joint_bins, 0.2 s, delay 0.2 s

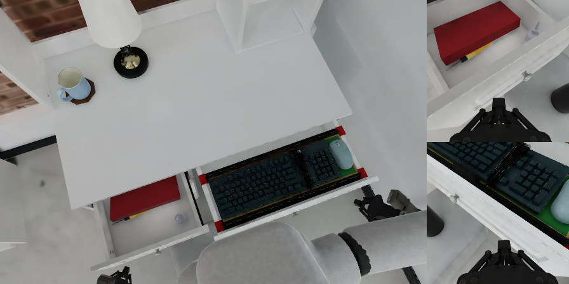R joints 27 104 -125 -89 48 -68 7, 71 -444 -12, 62 51 -59, 64 -77 0, 0. L joints -6 99 102 -112 -37 -46 20, 131 328 -51, 62 -45 -64, -59 -81 1, 0. Camera 105 44 1028, 30 -11 -95, -34 -94 0

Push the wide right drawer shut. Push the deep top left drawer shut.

142 129 119 125 127 140 128 0 128 128 128 128 128 128 128 0
